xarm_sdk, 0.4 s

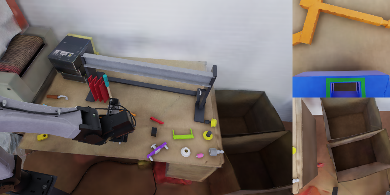R 273 -441 312, 50 1 -86, 2 -100 1, 92. L 233 131 31, 50 1 -87, 3 -100 0, 76. Camera -49 -39 673, 57 10 -81, 17 -99 0
right.set_servo_cartesian([273.3, -441.1, 311.5, 179.6, -30.3, 1.4])
right.set_gripper_position(850)
left.set_servo_cartesian([233.2, 131.5, 30.5, 179.7, -29.8, 1.9])
left.set_gripper_position(704)

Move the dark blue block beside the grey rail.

left.set_servo_cartesian([230.9, 136.9, 14.8, 180.8, -29.6, 0.9])
left.set_gripper_position(570)
